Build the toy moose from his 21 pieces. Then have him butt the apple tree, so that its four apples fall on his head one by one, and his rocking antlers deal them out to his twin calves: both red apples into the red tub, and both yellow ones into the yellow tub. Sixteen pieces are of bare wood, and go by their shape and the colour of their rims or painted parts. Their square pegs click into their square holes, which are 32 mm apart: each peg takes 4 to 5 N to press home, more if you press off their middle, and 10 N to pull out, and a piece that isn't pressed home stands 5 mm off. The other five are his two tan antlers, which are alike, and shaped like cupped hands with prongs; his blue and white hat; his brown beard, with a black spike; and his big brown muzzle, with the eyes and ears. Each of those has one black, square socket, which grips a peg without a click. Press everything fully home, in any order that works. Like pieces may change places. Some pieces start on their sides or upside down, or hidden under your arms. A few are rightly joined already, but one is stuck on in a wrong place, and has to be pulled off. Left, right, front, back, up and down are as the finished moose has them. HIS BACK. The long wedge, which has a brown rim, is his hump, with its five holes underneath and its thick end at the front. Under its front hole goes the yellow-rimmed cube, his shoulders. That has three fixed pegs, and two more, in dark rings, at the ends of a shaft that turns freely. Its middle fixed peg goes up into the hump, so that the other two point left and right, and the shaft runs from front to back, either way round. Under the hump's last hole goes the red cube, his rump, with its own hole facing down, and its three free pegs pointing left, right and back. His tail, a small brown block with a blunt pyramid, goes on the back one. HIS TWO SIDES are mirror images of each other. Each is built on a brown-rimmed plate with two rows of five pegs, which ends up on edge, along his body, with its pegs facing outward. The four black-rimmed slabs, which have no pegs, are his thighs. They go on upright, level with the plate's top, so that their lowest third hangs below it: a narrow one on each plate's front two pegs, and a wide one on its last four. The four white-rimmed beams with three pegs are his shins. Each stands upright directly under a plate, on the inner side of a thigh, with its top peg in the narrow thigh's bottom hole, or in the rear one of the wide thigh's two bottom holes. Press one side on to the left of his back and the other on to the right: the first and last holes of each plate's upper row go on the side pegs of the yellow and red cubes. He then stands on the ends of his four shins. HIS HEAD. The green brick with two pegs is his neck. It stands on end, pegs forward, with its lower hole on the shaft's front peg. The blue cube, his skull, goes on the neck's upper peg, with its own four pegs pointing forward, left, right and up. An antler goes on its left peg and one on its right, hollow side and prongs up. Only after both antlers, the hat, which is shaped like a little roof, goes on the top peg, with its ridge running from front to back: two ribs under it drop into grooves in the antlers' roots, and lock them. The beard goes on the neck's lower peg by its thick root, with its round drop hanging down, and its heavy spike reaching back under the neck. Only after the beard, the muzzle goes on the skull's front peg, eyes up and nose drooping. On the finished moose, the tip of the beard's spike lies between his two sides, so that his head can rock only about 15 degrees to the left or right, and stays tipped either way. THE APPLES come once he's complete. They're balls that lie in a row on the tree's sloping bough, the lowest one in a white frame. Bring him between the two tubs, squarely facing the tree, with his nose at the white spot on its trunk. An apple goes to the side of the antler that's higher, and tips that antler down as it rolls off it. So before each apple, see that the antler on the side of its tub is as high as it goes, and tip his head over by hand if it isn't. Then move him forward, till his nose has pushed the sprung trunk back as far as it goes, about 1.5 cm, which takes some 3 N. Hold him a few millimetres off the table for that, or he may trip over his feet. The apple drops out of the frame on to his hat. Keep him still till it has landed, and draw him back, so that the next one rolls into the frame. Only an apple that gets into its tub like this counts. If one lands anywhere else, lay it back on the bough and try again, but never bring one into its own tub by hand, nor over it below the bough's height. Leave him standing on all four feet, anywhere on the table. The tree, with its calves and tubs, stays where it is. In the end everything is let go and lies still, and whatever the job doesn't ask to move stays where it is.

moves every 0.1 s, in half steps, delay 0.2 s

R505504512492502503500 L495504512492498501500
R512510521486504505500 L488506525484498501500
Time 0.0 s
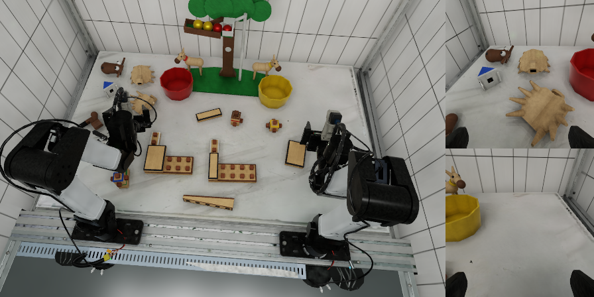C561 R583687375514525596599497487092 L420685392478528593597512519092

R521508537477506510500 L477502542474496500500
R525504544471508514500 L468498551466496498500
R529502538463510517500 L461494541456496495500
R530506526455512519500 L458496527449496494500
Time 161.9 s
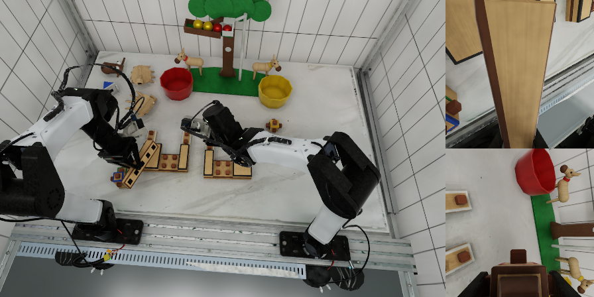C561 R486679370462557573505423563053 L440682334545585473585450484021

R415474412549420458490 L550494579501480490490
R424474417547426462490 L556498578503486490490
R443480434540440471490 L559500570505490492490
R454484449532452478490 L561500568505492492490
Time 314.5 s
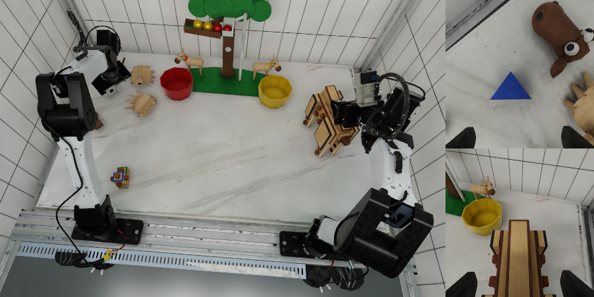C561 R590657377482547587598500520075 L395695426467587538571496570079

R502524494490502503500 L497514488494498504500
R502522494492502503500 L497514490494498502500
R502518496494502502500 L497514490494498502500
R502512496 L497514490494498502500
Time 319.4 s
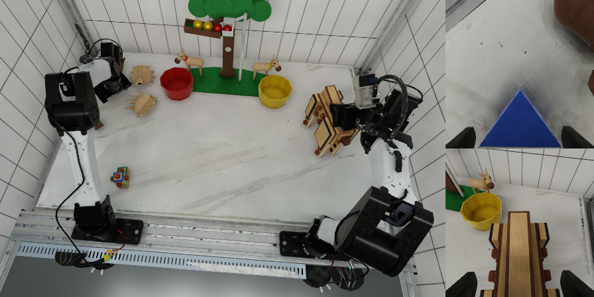C561 R590660376483550585598502519075 L390709427464587534570501572079

L499492510
L503496508
L504498506
L504500504
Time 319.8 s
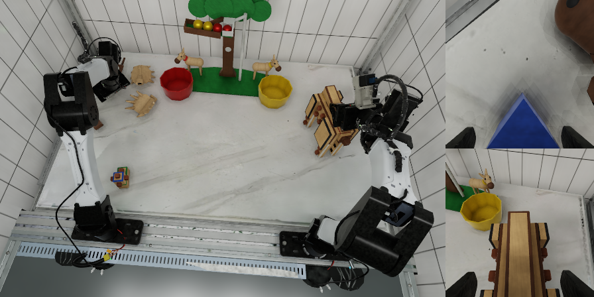C561 R590660376483550585598502519075 L389708428464587535570500572079

L504502502
L504502502
L504502502
L504502502
L504502502
L504502502
L504502502
L504502502
L504502502
L504502502500502498460
L502502502500502498460
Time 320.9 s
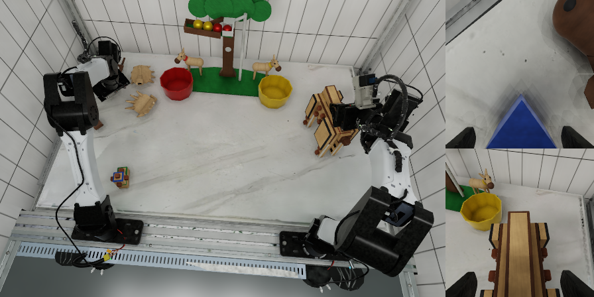C561 R590660376483550585598502519075 L389708429464587535570500572079

L502500502500502498460
L502500500500500498460
L502500500500500500460
L500500500500500500460
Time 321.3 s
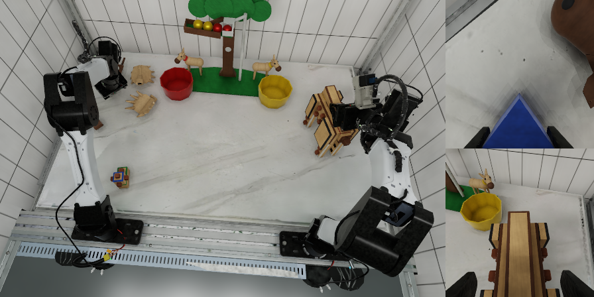C561 R590660376483550585598502519075 L389708429465587535570500571052

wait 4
R473502494488494505500 L500474500
R447504488479486514500 L500450500
R445502484477486514500 L514424495502504500490
R451492484481488513500 L527408488502508500490
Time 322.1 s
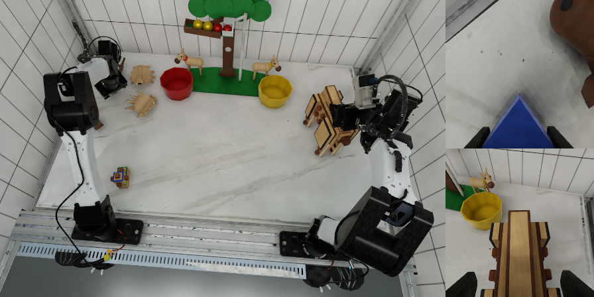C561 R587662375479553582598506521075 L389706430465587536570499571052

R459492483483490511500 L566396469506518500490
R460492481483490511500 L598376463514528501490
R461488483485490509500 L633374452520538501490
R461488483487490509500 L647388449522544498490
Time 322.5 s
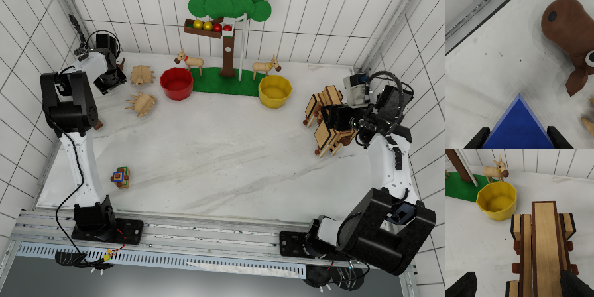C561 R582662373473559576596512524075 L398695426468586539576498565052

R461490483487490511500 L650422461526548498490
R461490483487490511500 L650448471528550498490
R461486483487490511500 L655472487530552498490
R459484483487490511500 L662480500532554496490
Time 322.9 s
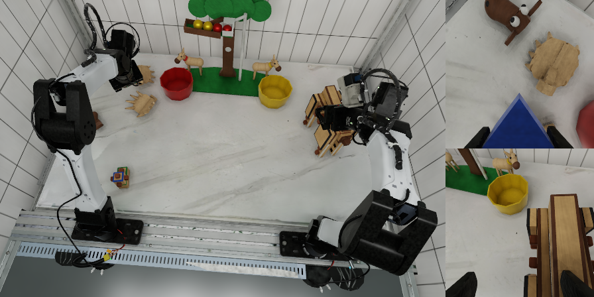C561 R578662371470563572595516526075 L419685420479582552588493547052

R458486481485488511500 L663482506536554493490
R460488477485488511500 L663478506538554493490
R460490475485488511500 L662472496539552491490
R458490473485488511500 L664468490541552489490
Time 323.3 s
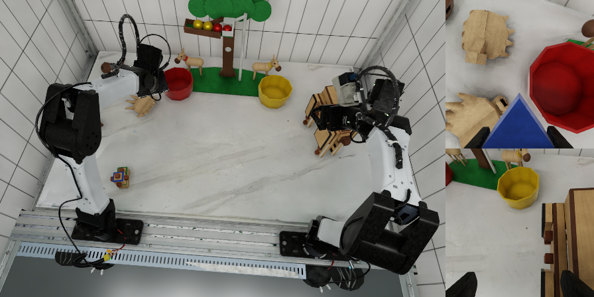C561 R573662370465566567594521528075 L446689418496577563598490519052

R458488473485488511500 L663468476541552489490
R458488473485488511500 L660468464541554487490
R458488473485490511500 L657466452541552487490
R458488471485490511500 L654464443541552485490
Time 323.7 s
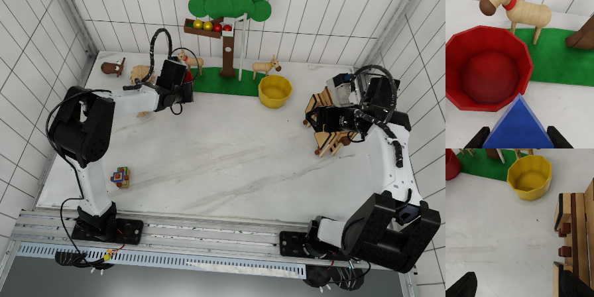C561 R569662367461569560592526530075 L472691413518568571598486489052

R458488471485490511500 L647460429541552483490
R460486471485490511500 L642460419541552483490
R462486469485490511500 L633460406539552481490
R461488467485490511500 L629458398539550481490
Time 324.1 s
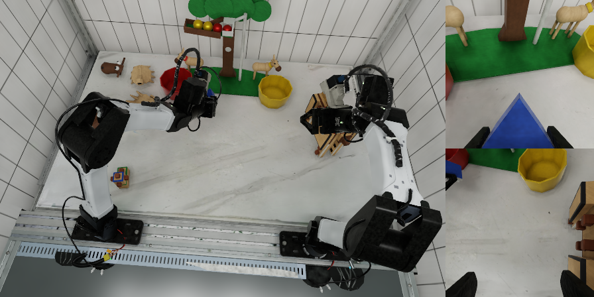C561 R565662363457572554590530531075 L495690401540556573591486461052

R461488467485488511500 L618458387539550479490
R461488465485488511500 L610458380538550477490
R461486465485488511500 L595456369538550477490
R461488465485490511500 L586454363536550475490
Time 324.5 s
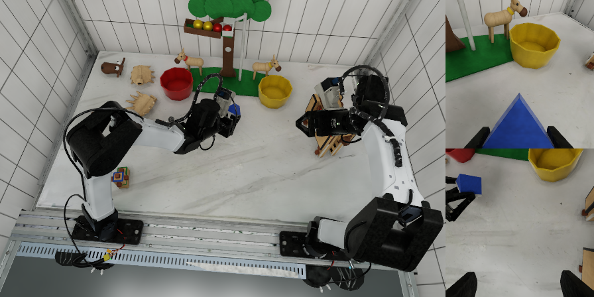C561 R561663360454575547588535532075 L515688383562542566576488436052

R461488465483490511500 L576446356538548473490
R463488465483490511500 L567442351538548471490
R463486465483490511500 L550442356534544471490
R463486463485490511500 L534442365532542472490
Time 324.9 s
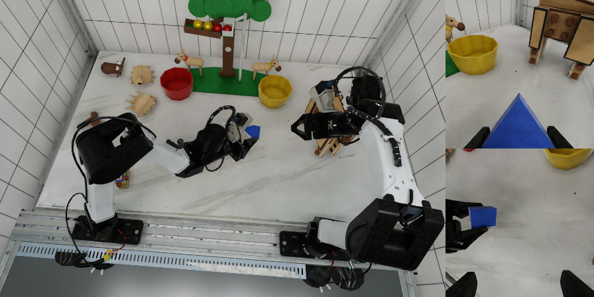C561 R557663356450577540586539532075 L528685360580527553557494418052

R441490428469482514500 L518446396526532474490
R422494395453476517500 L510452421520524476490
R416500392451476516500 L502462452515516481490
R425508401455482513500 L498472472509510487490
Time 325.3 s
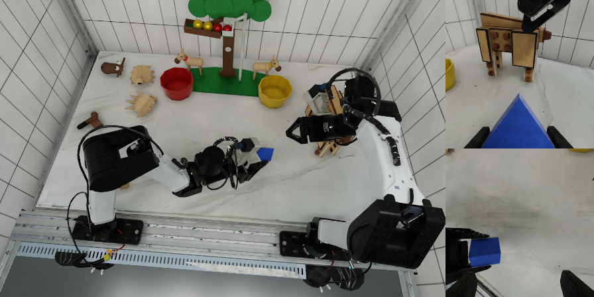C561 R551664349446579528583545533075 L533680343590515540541499409052

R441518434467490510500 L495480482505506492490
R453528457477496510500 L495486484504504494490
R470520472484500507500 L495488484504504494490
R481504485492502507500 L495488484504504494490
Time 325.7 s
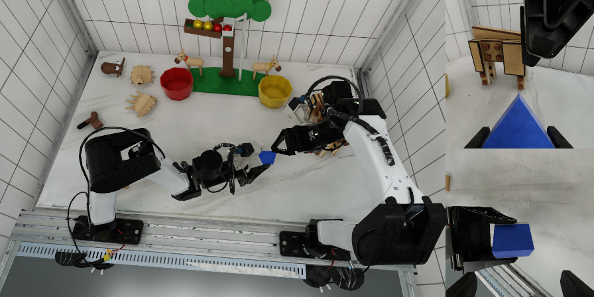C561 R541668339442581509579553531075 L534678341592510539539501408052

R489492493498502506500 L495490484502504494490
R491490491498500506500 L495492484502504496490
R491492487496498506500 L493492486502504496490
R491492485496496506500 L493492484502504496490
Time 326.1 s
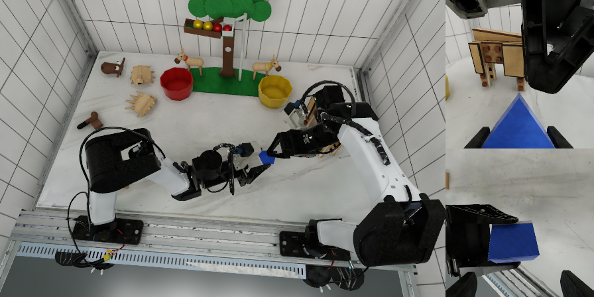C561 R540670339442581509579554529075 L534678341592509538539501408052

R491492485496496506500 L493492484502504496490
R491492485496496506500 L495492486502504496490
R491492485496496506500 L495492486502504496490
R491492485496496506500 L495492486502504496490
R493492484496498504500 L495492486502504496490
R495494486 L495492486502504496490
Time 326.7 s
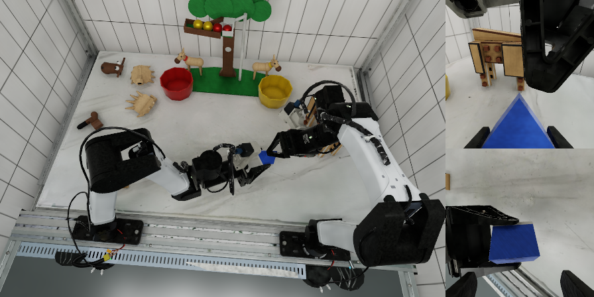C561 R539669339440580509578555529075 L534678341592509538539501408052

R497494488 L495492486
R497496490 L497492488
R497496490 L500490494
R497496492 L500490496
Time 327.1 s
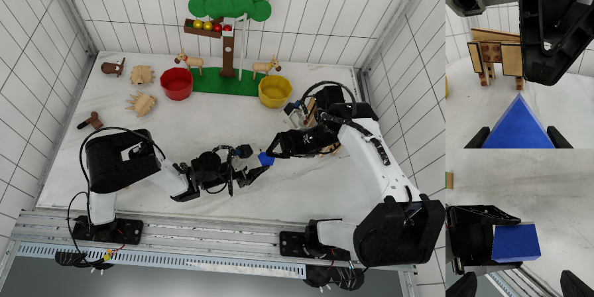C561 R539669339440579508578556528075 L533678339592509538538501407052

R497496492 L500490498
R497496492 L500492498
R497498492 L500492498
R497496492 L500492498
R498498494 L500492498
R500498494 L498492498
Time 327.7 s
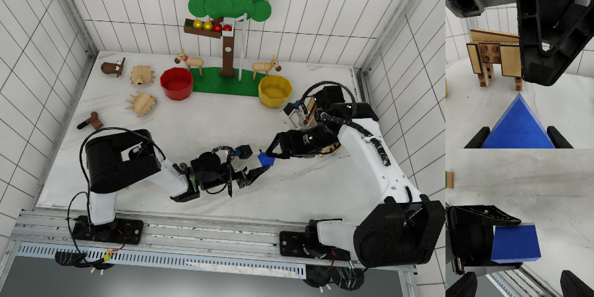C561 R539669338440579508578556529075 L533678339592509537537501407052

R500498494 L498492498
R500498494 L498492498
R500498496 L500492498
R500498496 L500492498
L500492498
L498492498
L498492498
L500492498
L500492498
L500492500
L500492498
L500492500
L500492500
L500492498
L500492500
L500492498
L500492498
L500492500
L500492500
L500492500
L500492500
L500492500
R488518503500498502500 L500492500
R478530506500496504500 L500492500
R477534508 L500492500
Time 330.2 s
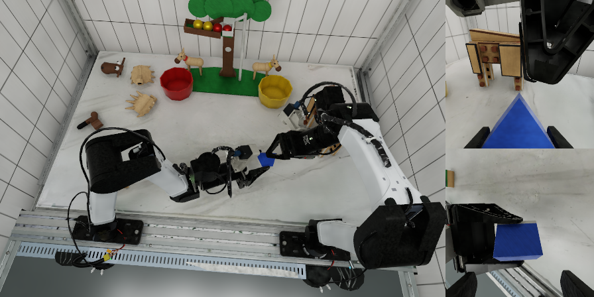C561 R538669337440579507577556529075 L533678339593509537537501407052

R479532516 L500492500
R482528521 L498492500
R481528519 L500492500
R483526517 L500494500
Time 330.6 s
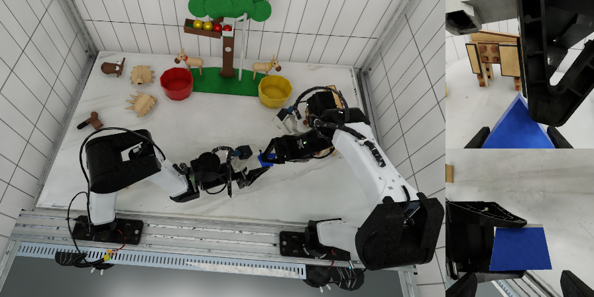C561 R535674337438579505576558531075 L533678339593508537537501407052

R487524517 L500496500
R489524517 L500496500
R489524517 L500496500
R493520515
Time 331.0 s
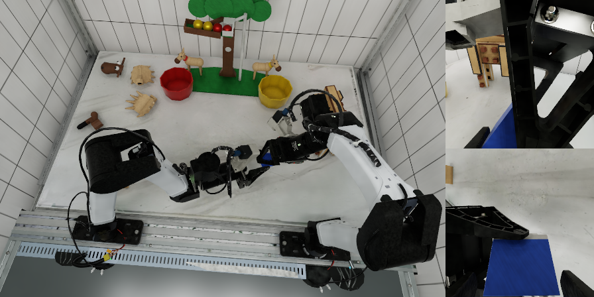C561 R532676337438578505575558531075 L533677339593508537537501407052

R497516514 L500496500
R501512514
R501512512
R501512510 L500496500
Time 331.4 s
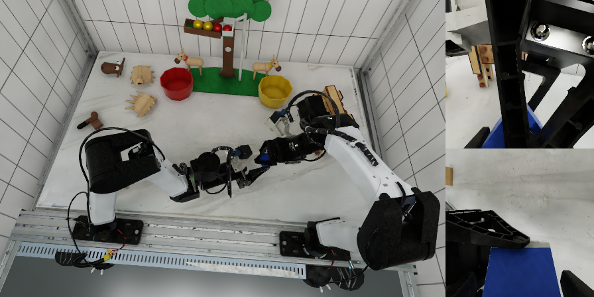C561 R531677338437578506575558531075 L533677339593508537537501407052

R501508508
R501506508
R501506508
R501506508
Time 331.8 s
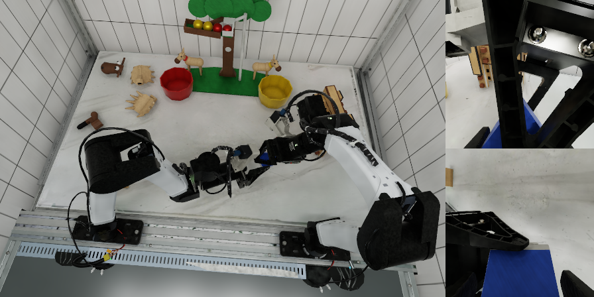C561 R531677338437578506575558531075 L533677339593508537537501407052

R501506508
R501506508
R503506508
R503506510
R503506510
R503506508
R503506508
R503506508
R503506510
R503506510
R503506508
R503506508
R503506508
R503506508
R503506508
R503506508
R503504508
R502502506
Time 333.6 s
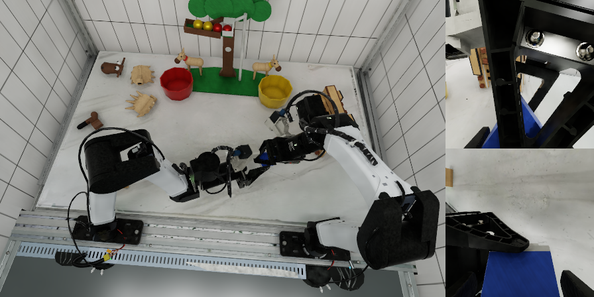C561 R531678338437578506575558530075 L533677339593508537537501407052

hold
hold
hold
R500498502500500500460
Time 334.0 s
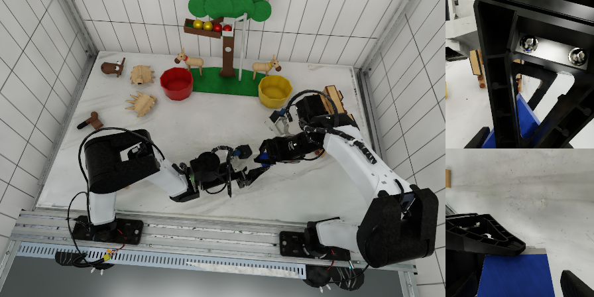C561 R531678338438578506576558530075 L533677339593508537537501407052

R500498502500500502460
R500498502500500502460
R504500504502502498460
R502500502502500498460
